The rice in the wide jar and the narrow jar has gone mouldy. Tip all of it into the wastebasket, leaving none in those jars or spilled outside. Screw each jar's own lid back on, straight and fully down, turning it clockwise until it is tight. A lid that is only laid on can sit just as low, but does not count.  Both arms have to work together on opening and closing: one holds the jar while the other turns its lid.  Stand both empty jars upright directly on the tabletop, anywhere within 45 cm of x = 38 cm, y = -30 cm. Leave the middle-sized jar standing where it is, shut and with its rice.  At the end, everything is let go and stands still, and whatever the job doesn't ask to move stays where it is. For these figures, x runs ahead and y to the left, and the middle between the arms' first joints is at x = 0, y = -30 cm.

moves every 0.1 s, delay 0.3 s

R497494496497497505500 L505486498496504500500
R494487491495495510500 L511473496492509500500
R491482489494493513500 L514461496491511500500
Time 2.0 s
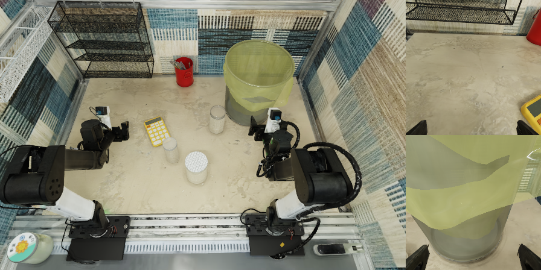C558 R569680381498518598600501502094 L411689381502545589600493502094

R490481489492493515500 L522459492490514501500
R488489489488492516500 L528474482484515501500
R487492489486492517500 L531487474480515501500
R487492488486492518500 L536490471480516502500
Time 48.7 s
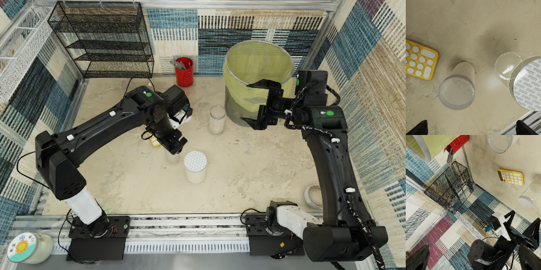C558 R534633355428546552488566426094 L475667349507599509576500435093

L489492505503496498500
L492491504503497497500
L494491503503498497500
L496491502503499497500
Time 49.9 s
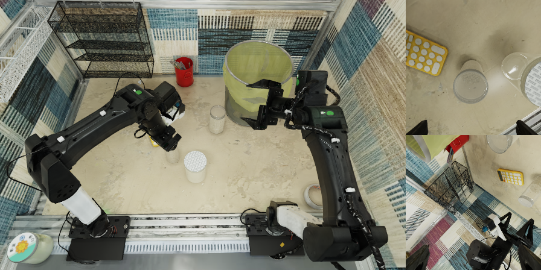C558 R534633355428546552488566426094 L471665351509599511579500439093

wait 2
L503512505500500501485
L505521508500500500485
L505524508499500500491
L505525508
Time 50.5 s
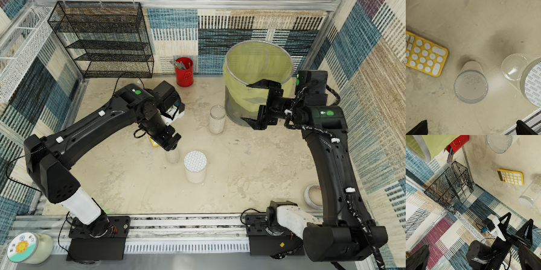C558 R534633355428546552488566426094 L471665351510599512579500439086

L506523508
L506523506
L505518504
L504516504
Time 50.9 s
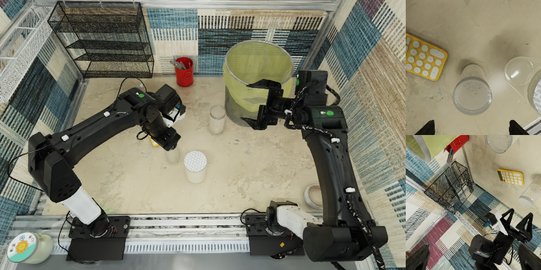C558 R534633355428546552488566426094 L471671353510599512579500439078

L504514504
L503516503
L503517502
L502517502
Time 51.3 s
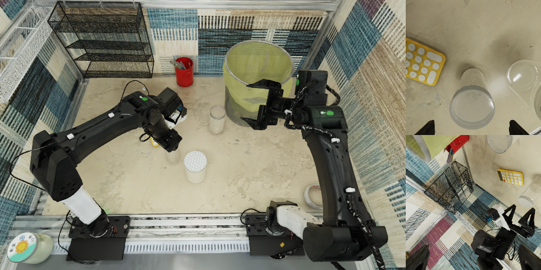C558 R534633355428546552488566426094 L472674354510599512579500439078

L502516502
L502513502
L502510501
L502509500
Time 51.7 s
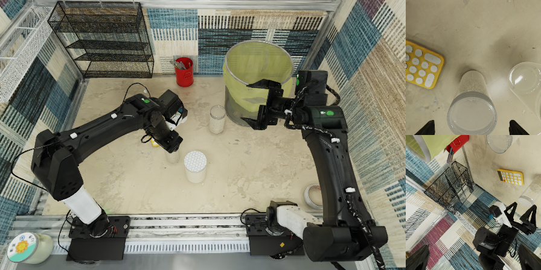C558 R534633355428546552488566426094 L473678354510599513579500439078

L501508500
L501508499
L501508499
L501507499
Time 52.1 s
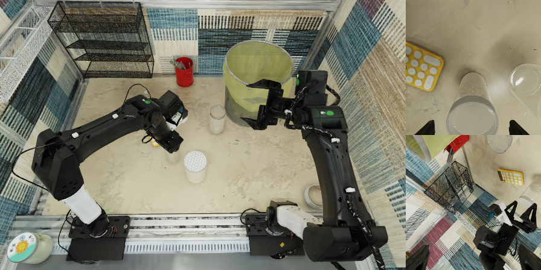C558 R534633355428546552488566426094 L473678355511599513579500439078

L500504499
hold
hold
hold
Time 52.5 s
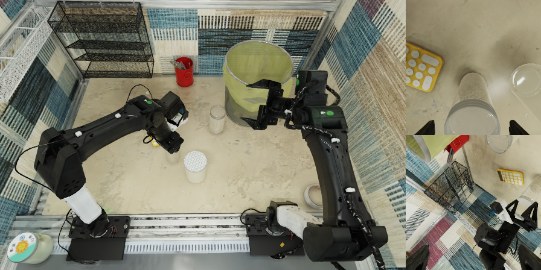C558 R534633355428546552488566426094 L473680355509599511579500439078

L500500499500500500460
L500500500500500500460
L500500500500500500460
L500500500500500500460
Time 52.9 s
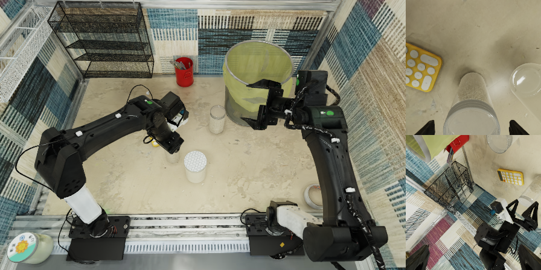C558 R534633355428546552488566426094 L473680355509599511579499439059

L500500500500500500460
L500500500500500500460
R489503497499496501500 L500487500502501500490
R477505493497492502500 L501473499503502499490
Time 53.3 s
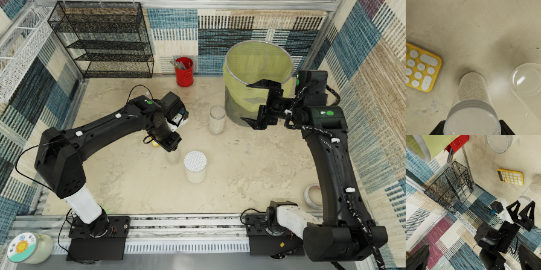C558 R534633355428546552488566426094 L473680355509599511579499439055

R468507491496489502500 L501459498508505496490
R466508491495488503500 L502446498514508493490
R466507492495489503500 L502438495520510489490
R466506492495489504500 L503434493524512488490
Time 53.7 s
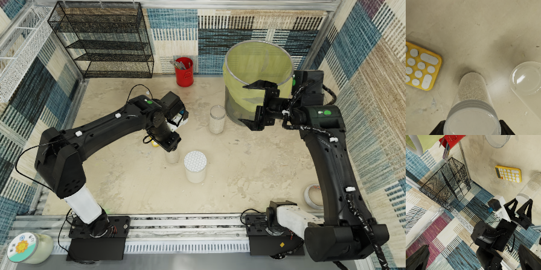C558 R529634353424546546494565424094 L473678354509599511578500438055

R476503494496493504500 L503452494519510491490
R476502494496493504500 L504459495519510492490
R473502493496491504500 L504460496520510492490
R477502494497492503500 L504466497517507493490
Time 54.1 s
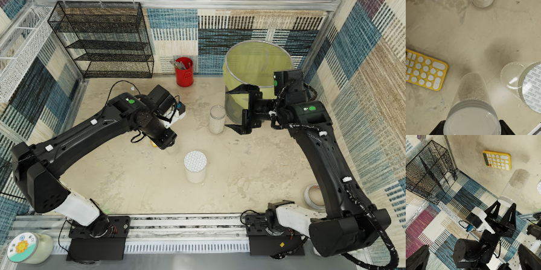C558 R519637350419548534502561420094 L473661350522594525572502430055

R475502494496492504500 L505455496521508490490
R473499492496491504500 L506449496524508488490
R476497492497492504500 L505458497520507490490
R476498493497492504500 L506454498521506489490
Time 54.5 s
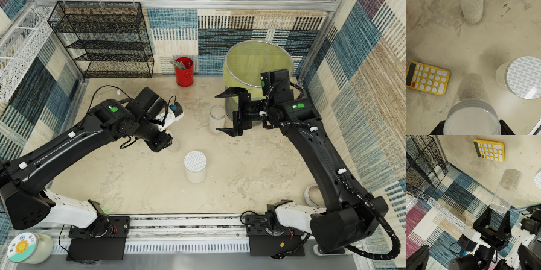C558 R513639349417549526508557418094 L473654347530589534566507425055

R478499493497493504500 L506456499520505489490
R476499492497492504500 L506457498520505490490
R482497495498494504500 L505463500517504491490
R485496496498495503500 L505464502516503491490
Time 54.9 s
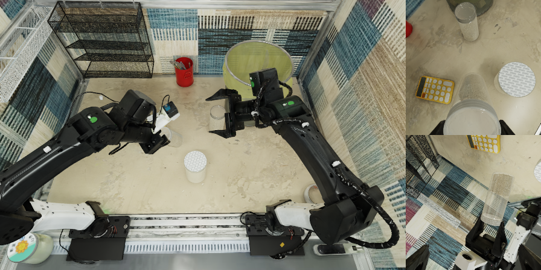C558 R506640346414549517514555417094 L473645343539581543560513421055

R486496496498495503500 L505467503515502491490
R485496495498495503500 L505467502514502491490
R487499494497495503500 L504466501514501491490
R489498495497496503500 L504466502514501491490
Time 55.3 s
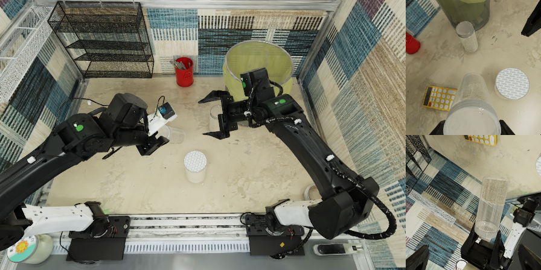C558 R502640345413548512518553417094 L473640341545575548557518420055

R489497495498496503500 L504468502513501491490
R489496496498496503500 L504469503512501492490
R489497495498496503500 L504469502512501492490
R491497496498497503500 L504470502512500492490
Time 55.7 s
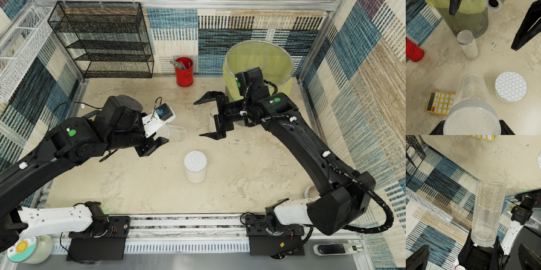C558 R500641344413548509520552417094 L473637339548571551555521419055

R493497496498498503500 L503471503511500492490
R495497497499498503500 L503473504510499492490
R495497498499498503500 L503476505509499492490
R495498498499498502500 L503477505508499493490
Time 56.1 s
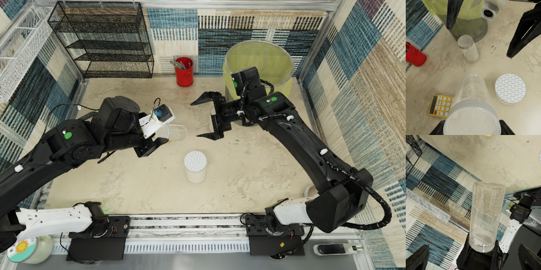C558 R498641344412548506522551417094 L474634338550568553554523419055

R496498498498498502500 L503477505508499493490
R496498498 L503478504507499493490
R498498498 L502482504506499495490
R499497499 L502488502503499496490
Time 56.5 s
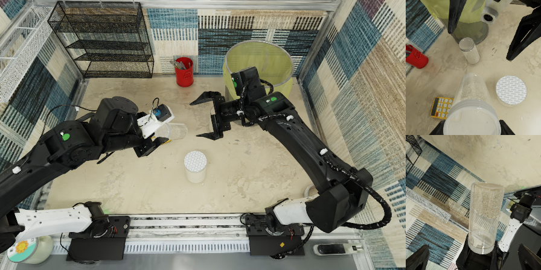C558 R497641344412547506522551417094 L474633339551567554554524420055

R499498499 L501494502
L501496501
L500497500
L500498500
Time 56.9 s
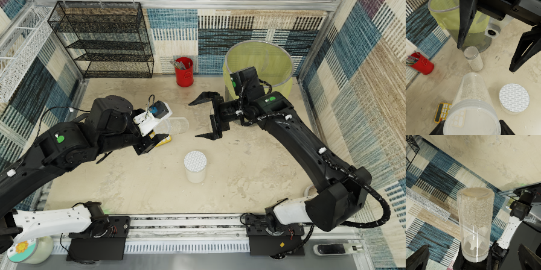C558 R497640343411546504523551417094 L474629339553561558556526421055

hold
hold
hold
hold
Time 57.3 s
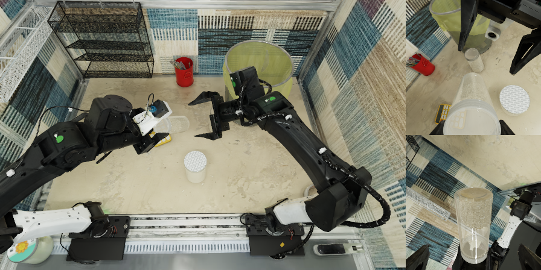C558 R496640343411546504523551417094 L474628339554561559556526422055

R488505499501501500484
R476510498501501500484
R469516501500501500492
R472523506499503499500
R477525511499504498500
